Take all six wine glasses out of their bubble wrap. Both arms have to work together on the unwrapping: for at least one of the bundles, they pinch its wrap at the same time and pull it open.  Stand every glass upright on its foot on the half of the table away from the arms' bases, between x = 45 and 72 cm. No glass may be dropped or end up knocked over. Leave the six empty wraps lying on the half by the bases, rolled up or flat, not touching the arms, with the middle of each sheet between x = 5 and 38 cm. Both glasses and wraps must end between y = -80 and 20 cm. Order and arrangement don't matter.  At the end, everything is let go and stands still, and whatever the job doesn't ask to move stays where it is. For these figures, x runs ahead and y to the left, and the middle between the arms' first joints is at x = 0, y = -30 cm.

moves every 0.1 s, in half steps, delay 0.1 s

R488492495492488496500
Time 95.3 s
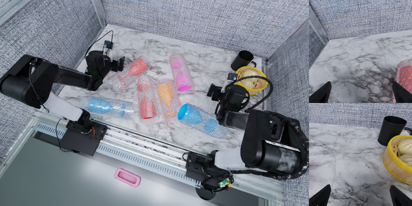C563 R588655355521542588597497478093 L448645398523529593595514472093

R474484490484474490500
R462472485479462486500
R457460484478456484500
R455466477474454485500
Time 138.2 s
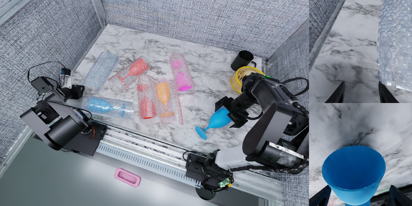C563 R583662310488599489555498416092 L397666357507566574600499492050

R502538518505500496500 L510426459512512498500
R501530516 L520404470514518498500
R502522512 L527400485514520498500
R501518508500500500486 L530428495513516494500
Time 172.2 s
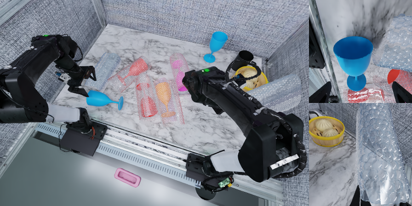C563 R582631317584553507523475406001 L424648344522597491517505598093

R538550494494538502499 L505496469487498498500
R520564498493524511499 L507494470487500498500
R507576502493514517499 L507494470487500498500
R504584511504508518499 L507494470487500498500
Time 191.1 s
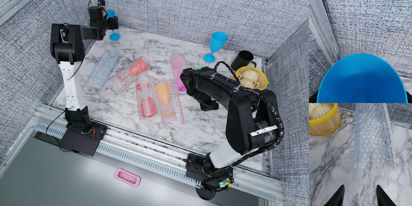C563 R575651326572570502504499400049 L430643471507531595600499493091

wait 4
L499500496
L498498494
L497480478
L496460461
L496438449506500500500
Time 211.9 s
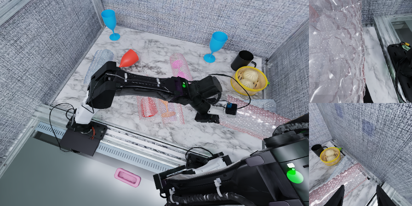C563 R599579276578547540545500411050 L569644299570562465457498410001

R504470513505494488500 L487588460
R504470513505492488500 L493562473
R506470511505494488500 L497554478
R507470508506496487500 L496548480
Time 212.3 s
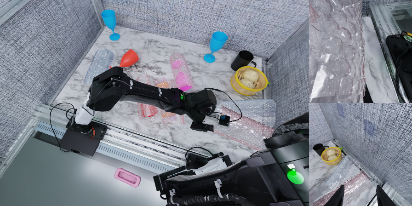C563 R598579277578547542547501412050 L567654294569563465455499411001

R507470508506496487500 L491554478
R507470508506496487500 L488556476
R507470510506496487500 L488554476
R504470513506494487500 L489548478
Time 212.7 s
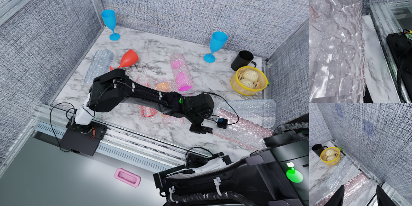C563 R599579276578547540545501411050 L566658292570562465455501411001

R504470513506492487500 L490546482
R506470513506494487500 L488546483497502505500
R504470513505494488500 L488548481497502505500
R504470513505494488500 L486546483498502507500
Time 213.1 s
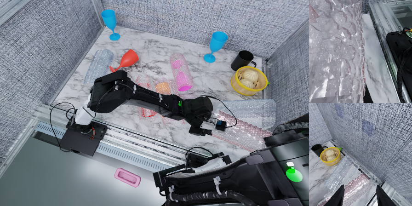C563 R599579276578547540545501411050 L566660291571562465455501411001

R506470511506494487500 L487540485498502507500
R507470508506496487500 L487536487497502505500
R509470508506498487500 L488532489497502505500
R509470508506498487500 L488534489497504505500
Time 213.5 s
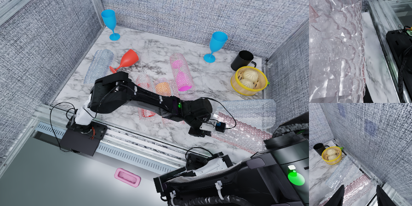C563 R598579277577548542547500412050 L566661290571562466456501410001

R507470508506498487500 L488532489497504505500
R507470508506496487500 L488532489497504505500
R507470508506498487500 L488532489497504505500
R507470508506496487500 L488532489497504505500
R507470508506496487500 L488532489497504505500
R507470508506496487500 L488530489497504505500
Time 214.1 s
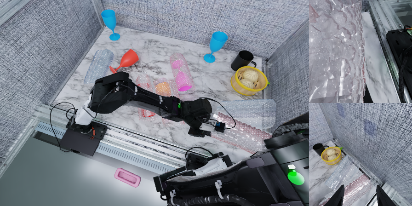C563 R598579277578548541547500412050 L566662290571562466456501410001

R507470508506496487500 L490522489497504505500
R506470511506494487500 L490520489497504505500
R504470513506492487500 L492518488497504505500
R505470515506492487500 L492520488497504505500
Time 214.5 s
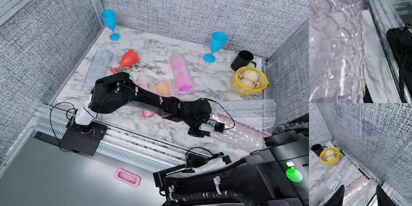C563 R599579276579547540545500411050 L566663290570562466456501410001

R505470515506492487500 L492520488497504505500
R504470513506492487500 L490520489497504505500
R504470513506492487500 L490518489497504505500
R504470513505492488500 L492518488497504503500
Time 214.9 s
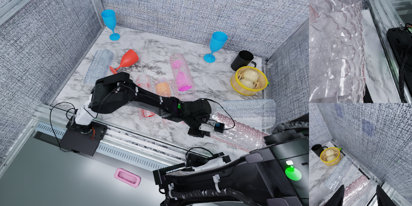C563 R599579276578547540545501411050 L566663290570562466456501410001

R504470513505492488500 L492518488497504503500
R504470513505492488500 L492518488497504505500
R504468513506492487500 L492518488497504505500
R506468513506494487500 L492518488497504505500
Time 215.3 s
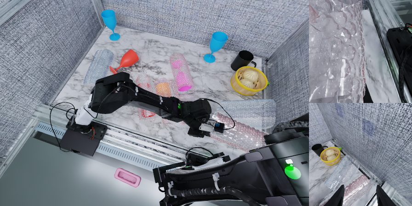C563 R599579276578548540545501411050 L566663290570562466456501410001

R506468513506494487500 L490518489497504505500
R504468513506492486500 L492518488497504505500
R506468513506492486500 L493516490
R506468513506494486500 L491514490
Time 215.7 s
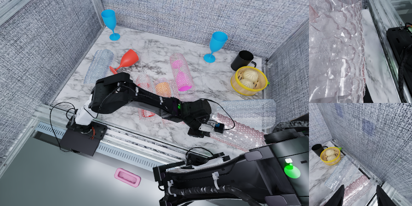C563 R599579276578548540545501411050 L565664290570563466455501410001

R506468513505492488500 L493512492
R504468513504492486500 L493512492
R504468513504492486500 L493512492
R504468513506494487500 L493512492
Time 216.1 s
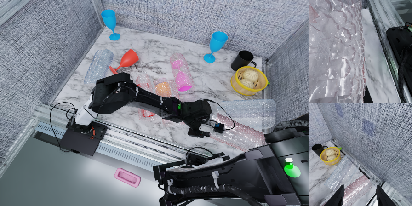C563 R599579276578548540545501411050 L565664290570563466455501411001

R506468513506494487500 L493512492
R506468513506494486500 L493512492
R507468510506496486500 L493508492
R507468510506496486500 L494504494
